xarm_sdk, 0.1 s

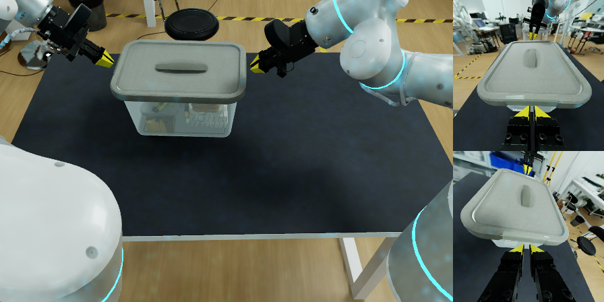R 860 -53 182, 22 70 -68, 96 -5 26, 7. L 882 327 183, -4 -70 -71, -100 6 0, 7. Camera 53 44 795, 65 -2 -76, -2 -100 1
right.set_servo_cartesian([860.0, -53.1, 182.0, 159.4, -43.0, 101.3])
right.set_gripper_position(76)
left.set_servo_cartesian([881.9, 327.0, 183.3, 179.7, -44.7, -93.0])
left.set_gripper_position(76)

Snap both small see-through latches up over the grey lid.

right.set_servo_cartesian([856.7, -63.1, 194.1, 158.7, -42.9, 101.7])
right.set_gripper_position(329)
left.set_servo_cartesian([884.2, 338.1, 196.0, 180.3, -44.9, -93.4])
left.set_gripper_position(328)
